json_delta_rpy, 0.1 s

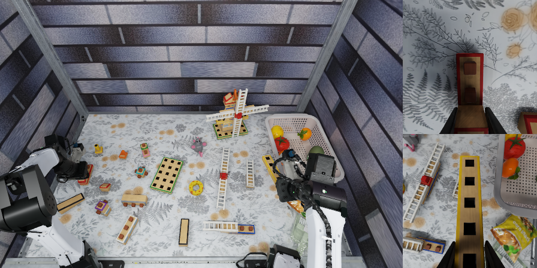R 216 -325 204, 56 10 -82, 17 -99 0, 31. L 342 437 41, 24 -1 -97, 4 -100 2, 31. Camera -120 -59 874, 64 0 -77, 0 -100 0

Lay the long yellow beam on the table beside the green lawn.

{"right": {"grip": 0.00}, "left": {"position": {"x": -0.2, "y": 0.2, "z": -0.6}, "grip": 0.00}}
